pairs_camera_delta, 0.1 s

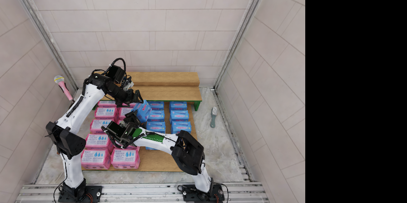R -69 73 782, 32 -58 75, 49 78 39, 71. L -95 10 767, 56 40 73, -83 22 52, 92. Camera 860, -1 -64 -77

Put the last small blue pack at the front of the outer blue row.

R: grip=-41 | L: position x=+2 y=+1 z=+3 rotation rx=-0.2 ry=+0.1 rz=+0.0 grip=+1
